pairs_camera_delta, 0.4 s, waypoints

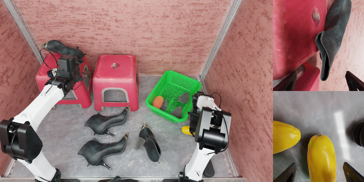R 338 223 921, 12 75 65, -29 65 -70, 80. L -334 -134 856, -23 -46 86, -7 -87 -49, 89. Camera 891, 1 -63 -78

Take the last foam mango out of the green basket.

R: position x=-14 y=-71 z=-66 rotation rx=+1.2 ry=-7.6 rz=-3.3 grip=+1 | L: position x=+0 y=+0 z=+0 rotation rx=+0.0 ry=-0.1 rz=-0.1 grip=-1
